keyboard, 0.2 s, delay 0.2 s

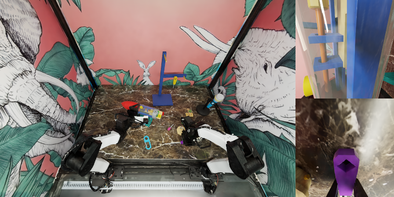R 259 869 293, -11 99 0, 8 1 -100, 22. L -68 715 474, 46 17 87, 1 98 -20, 71. Camera 886, 0 78 62, 100 0 0

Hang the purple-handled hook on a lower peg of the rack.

R> d2 r25 s1 x22 L> x41
